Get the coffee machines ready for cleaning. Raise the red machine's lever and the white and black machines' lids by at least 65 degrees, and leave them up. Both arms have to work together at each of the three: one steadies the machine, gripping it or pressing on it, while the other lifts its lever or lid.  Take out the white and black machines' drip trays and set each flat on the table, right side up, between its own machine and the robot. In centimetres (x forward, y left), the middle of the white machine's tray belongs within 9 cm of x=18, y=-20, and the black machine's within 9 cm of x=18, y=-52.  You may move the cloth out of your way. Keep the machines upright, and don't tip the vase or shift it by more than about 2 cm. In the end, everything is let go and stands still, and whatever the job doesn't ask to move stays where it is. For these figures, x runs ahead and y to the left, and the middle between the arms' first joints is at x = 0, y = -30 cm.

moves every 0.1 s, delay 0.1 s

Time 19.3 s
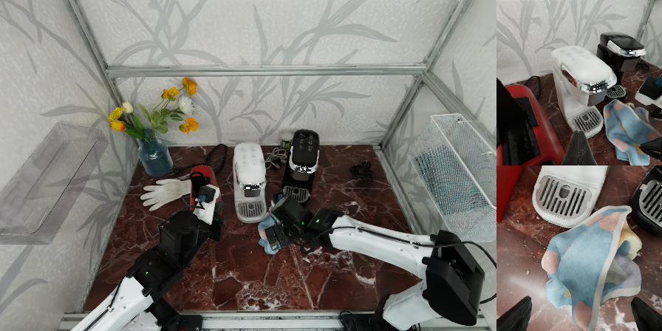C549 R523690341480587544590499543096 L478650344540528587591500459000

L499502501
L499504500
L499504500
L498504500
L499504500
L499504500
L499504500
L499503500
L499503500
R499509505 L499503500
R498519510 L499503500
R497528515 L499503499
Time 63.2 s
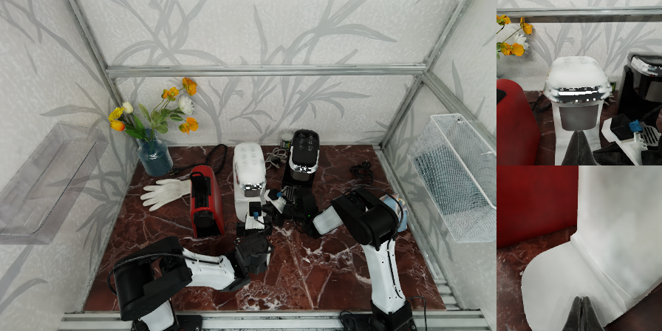C549 R507711374414535539541499591000 L499665354497501600600501503000

R503513496496501497500
R503513496496501497500
R503513496496501497500
R503512496496501497500
R503512496496501497500
R503512496496501497500
R503511496496501497500
R503511496496501497500
R503511496496501498500
R503511496496501498500
R502511496496500498500
R502511496496500497500
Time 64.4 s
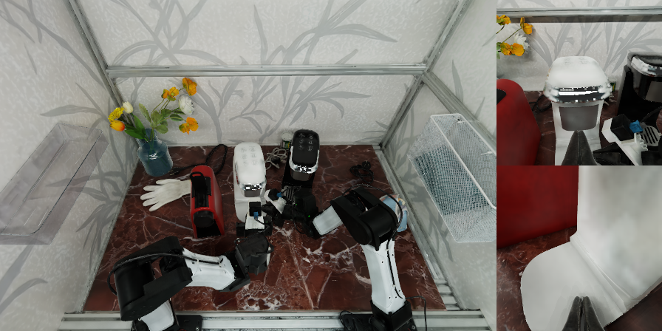C549 R507711374414534539541498591000 L499665354497501600600501503000

R502511496496500497500
R503511496496500497500
R503511496496500497500
R502513497496500497500 L500500509
R501515498496500497500 L500499517
R501515498496500497500 L500499523
R501514498496500497500 L499499527
R502515498495501497500 L500493520
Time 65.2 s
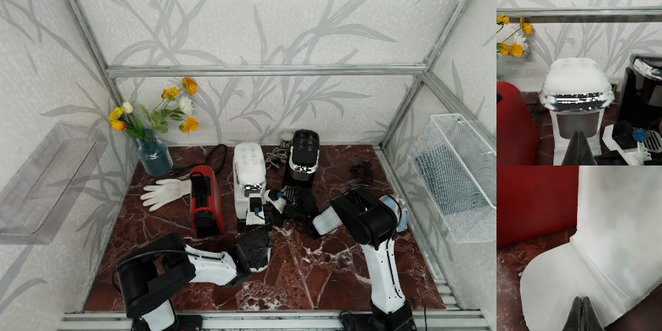C549 R507711374414533539541498591000 L500664358495501600600500505000

R502515497495501497500 L501486512
R502515497495501497500 L501478508
R502515497495501497500 L499471507
R502515497495501497500 L496463510
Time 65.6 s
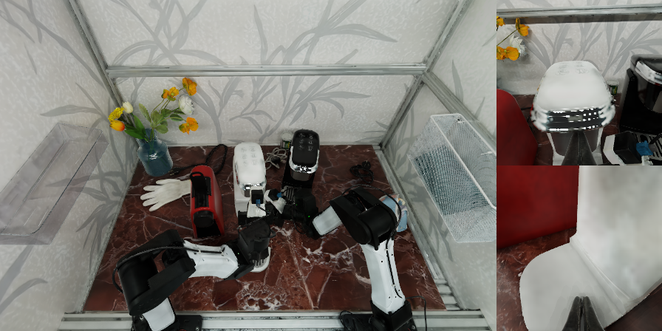C549 R507711374414533539541497591000 L501662362496502600600503504000

R502515497495501497500 L495458513
R502515497495500496500 L494451518501500497500
R502515497494501496500 L494448519501500497500
R502515497494501496500 L494459514
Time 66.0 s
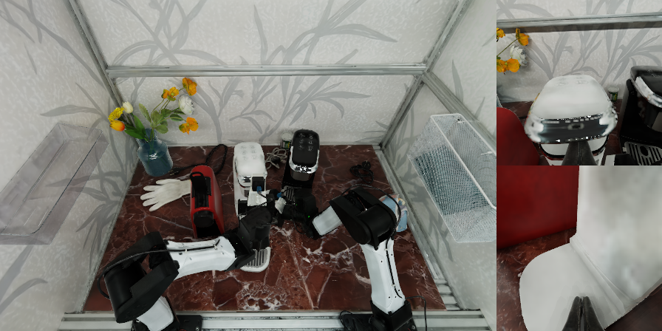C549 R507711374414533539541497591000 L501652366496502600600503504000

R502515497494501496500 L493462515
R502515497494501496500 L493462518
R503515497494501496500 L493461518
R502515497494501496500 L492457521502501497500
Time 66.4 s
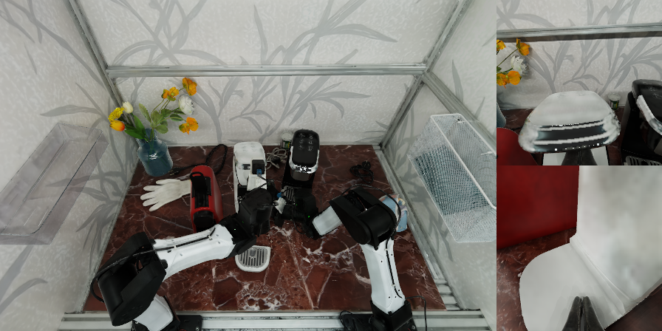C549 R507711374414533539541497591000 L500642371496503600600504504000

R502515497494501496500 L492458523502502498500
R503515497494501496500 L492462523502501498500
R503515497494501496500 L492463527
R503515497494501496500 L493468531
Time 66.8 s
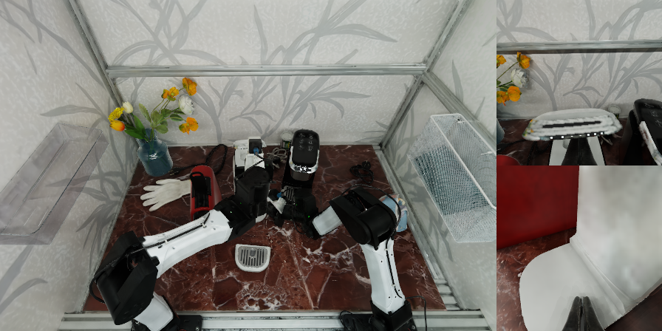C549 R507711374414533539541497591000 L499631378496502600600502504000

R503515497494501496500 L495475528
R502515497494501496500 L494478530
R502515497494501496500 L494481530
R502515497494501496500 L495484527
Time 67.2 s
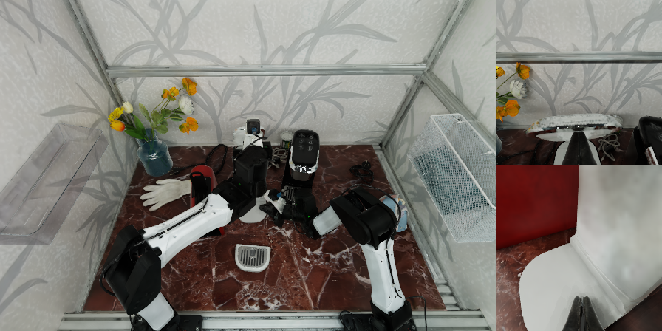C549 R507711374414533539541497591000 L498623387495502600600501505000

R502515497494501496500 L495488524
R502515497494501496500 L495490521
R502515497494501496500 L495491521
R503515497494501496500 L496493517
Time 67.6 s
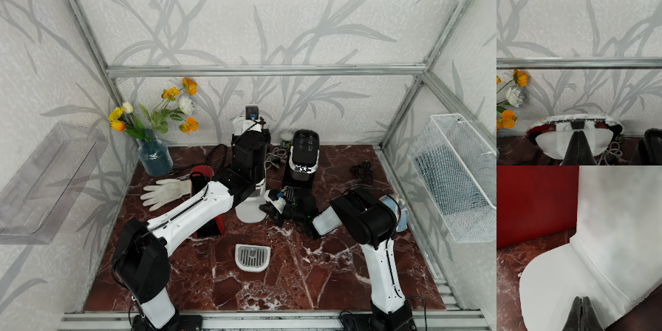C549 R507711374414533539541497591000 L497619395496502600600501504000

R502515497494501496500 L496495514
R502515497494501496500 L496496512
R503515497494501496500 L496496513
R502515497494500496500 L496496513
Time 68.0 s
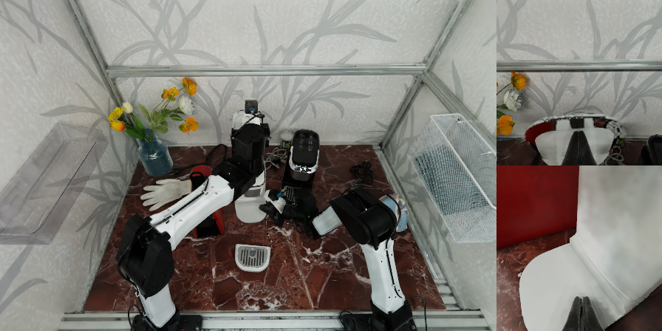C549 R507711374414533539541497591000 L497618398496502600600501504000

R503515497494501496500 L496496513
R502515497494501496500 L496496513
R502515497494501496500 L496497510
R502515497494501496500 L496498507
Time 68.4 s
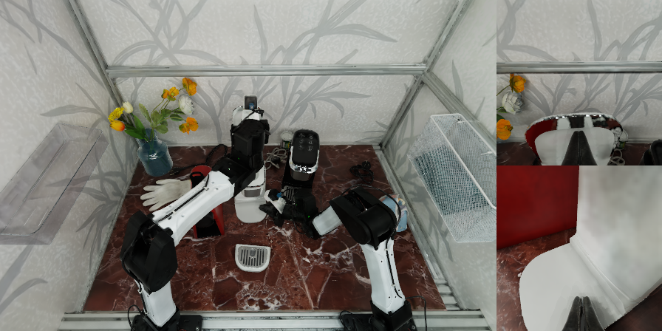C549 R507711374414533539541497591000 L497617401496502600600501504000

R503515497494501496500 L497498504
R503515497494501496500 L496498504
R502515497494501496500 L496498504
R503515497494501496500 L496498504
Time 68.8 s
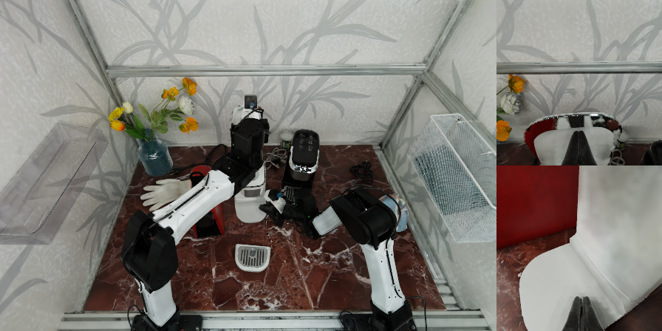C549 R507711374414533539541497591000 L497617402496502600600501504000

R503515497494501496500 L496498503
R503515497494501496500 L497498503
R502515497494501496500 L497498502
R503515497494501496500 L498499501
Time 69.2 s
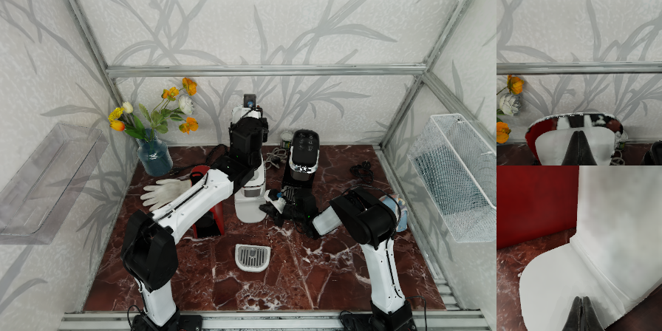C549 R507711374414533539541497591000 L496617402497502600600501503000

R503515497494501496500
R502515497494501496500
R503515497494501496500
R502508497494501496500 L501503485
R502500498494501496500 L503506470
R501493498494501496500 L505508457
R501493498495500497500 L504498460
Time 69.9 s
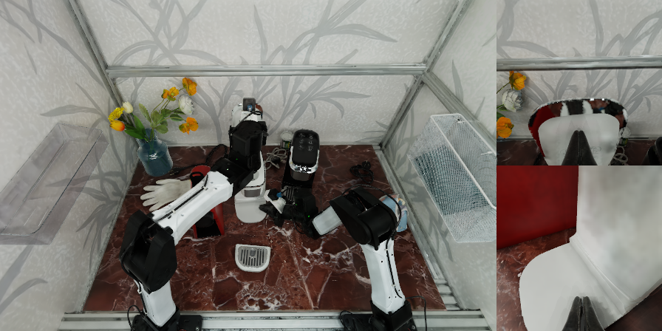C549 R507711374415534539541498591000 L496621400496505600600503504000

R506486493496500498500 L504489457504501496500
R511479488 L501491456504501496500
R516472483 L502500451502501497500
R512472488 L503500461502501497500
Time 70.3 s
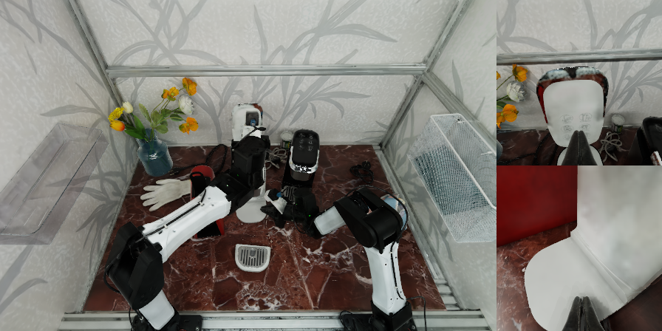C549 R509711371417540539543501590000 L498623388498505600600504502000

R515471485503498503500 L504504463500503498500
R521468483505499504500 L503510463499504498500
R528466477505499505500 L504517457497506499500
R518457490509499507500 L505511464498506498500
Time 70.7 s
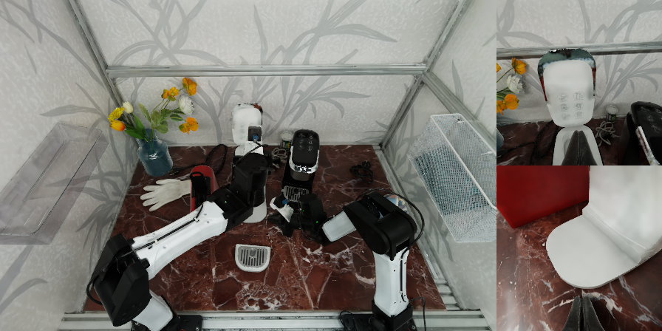C549 R516713362420547536544507589000 L500626378502506600600504498000

R514455497508501509500 L505514467497507499500
R513454501506504510500 L505521467495509500500
R518452499504507511500 L508531462493512502500
R512452504506506511500 L508524469494510501500
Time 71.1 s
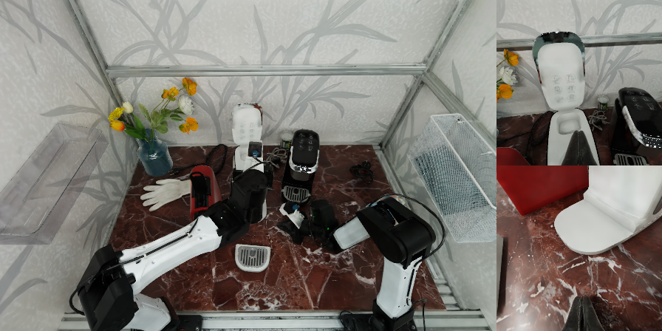C549 R524713356422550537548511587000 L501631368508510599600503491000

R509454509505508510500 L510526471494511501500
R508457512503509510500 L511530470493513501500
R512459511501511510500 L513538465491515502500
R509460513504509510500 L511528471493512502500
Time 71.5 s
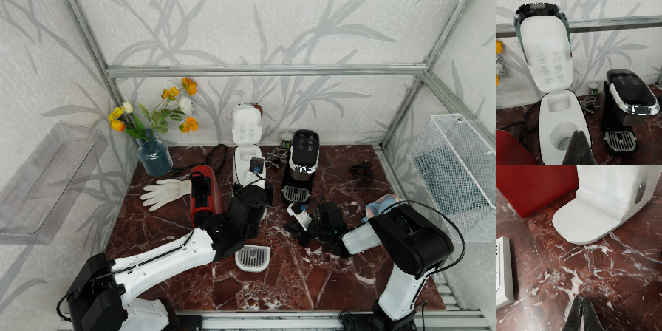C549 R529710353425551541556518581000 L504640361518516597598504481000

R508461514503509509500 L511529475493512501500
R508461514502510509500 L512534477493513501500
R510460515501512510500 L513542475492515502500
R507461515504510509500 L512531478494513501500
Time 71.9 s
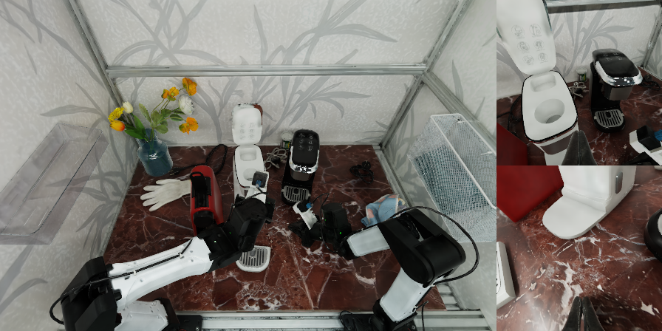C549 R533709353429554544564524573000 L506650355527524593595505470000

R507463516503510509514 L514528483495513499500
R509463517502511509506 L515529486495513497500
R511462519501512509500 L516538488494514498500
R508461518504509509500 L514532490495512499500
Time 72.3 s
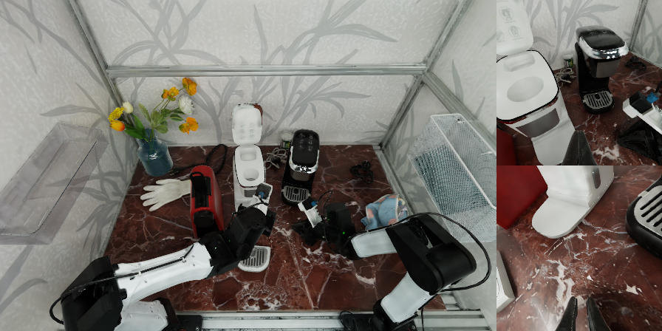C549 R537708353433558548571531563005 L510661351538532587591505459000

R507462520503509509500 L515533493495512499500
R508461523503510509500 L514533495495512498500
R510459527503512509500 L515540496495513498500
R506456527506510509500 L512532495496511499500
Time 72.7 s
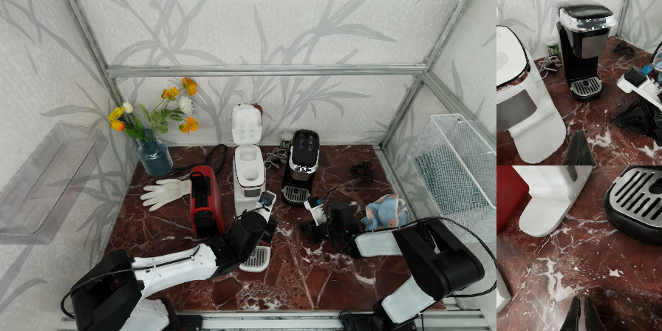C549 R542709354439562548578537551003 L513673350546538580586502450000

R509455533504512509507 L510516494498508498500
R514455538501515510507 L507499494501505497500
R520454548499518510510 L505495495502503497500
R522455552498520509506 L502497495502503498500
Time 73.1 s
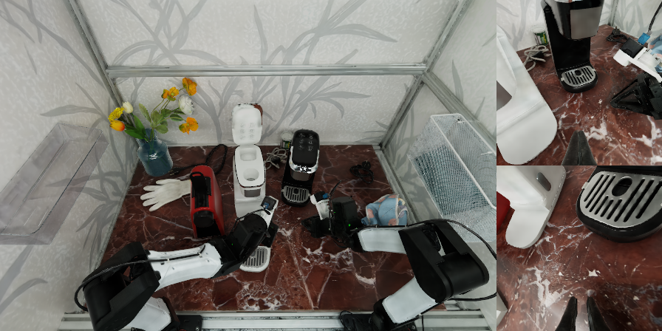C549 R547707359445566551583542536010 L515679349550542576583500445000

R522459552496519509511 L502498495502502499500
R521466549494518508508 L501498495
R517471539496514507500 L500499496
R514472535498512507507 L500499497
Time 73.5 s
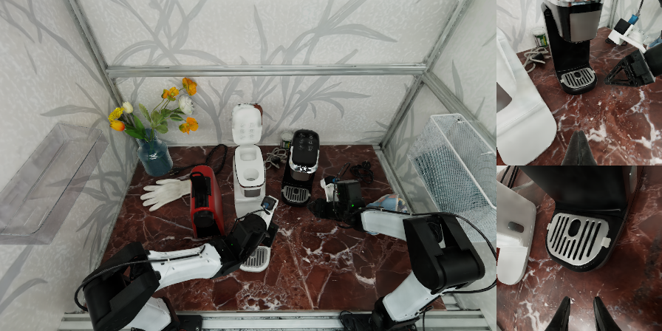C549 R554703372453571553587547513021 L516679349551541576583500444000

R511472533500511507507 L500498498
R510471535502510507500 L500496499
R508469535504509506500 L500497499
R506467531506507506500 L500498499
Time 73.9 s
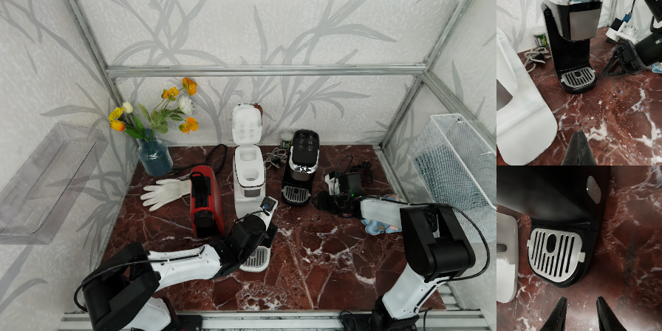C549 R558705377458576549587549498027 L515679349551540576583501444000

R502470528509504505500
R499472525510503505500
R498474525511502505500
R497472527512501505500
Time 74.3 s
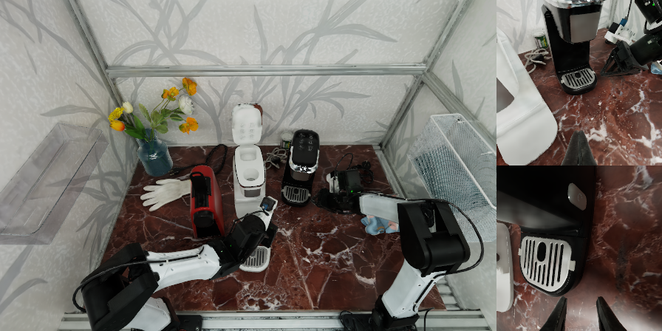C549 R560707378460579547587549492027 L515679349551540576583500444000

R495470529513501505500
R495468531515501505500
R495465531516500505500
R495463530516500505500
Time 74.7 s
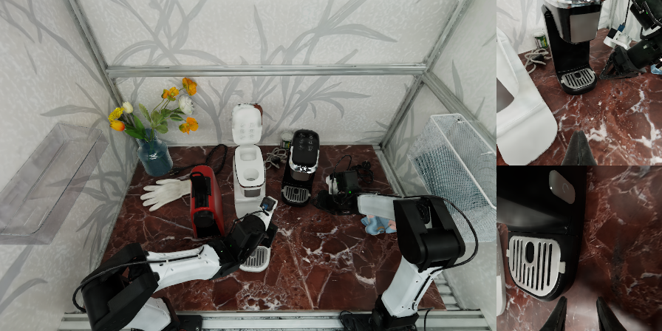C549 R560710379461580546587548489027 L515679349551540576583500444000

R495461529516500505500
R495461529516500506500
R495461529515500506500
R495461528515500505500
